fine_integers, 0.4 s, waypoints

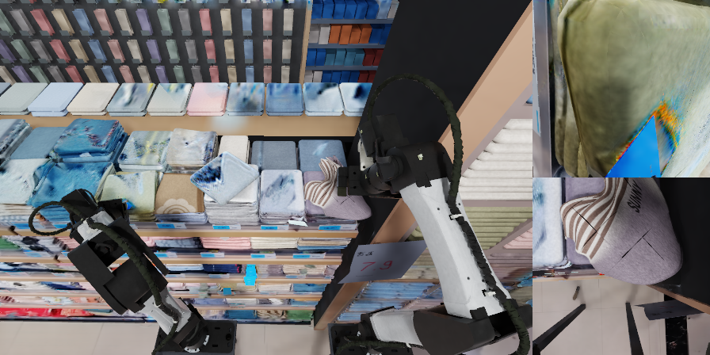R 281 -179 551, 48 -2 -88, -2 -100 1, 93. L 324 498 354, 71 14 -69, 68 13 72, 25. Camera -122 37 1072, 63 2 -77, 3 -100 0
28104,-17923,55147,30329,-310,7749,9320,32425,49787,35450,15980,19313,8327,2482

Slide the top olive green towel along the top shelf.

28100,-17925,55148,30328,-311,7748,9320,30578,50322,35172,16389,19205,7763,0
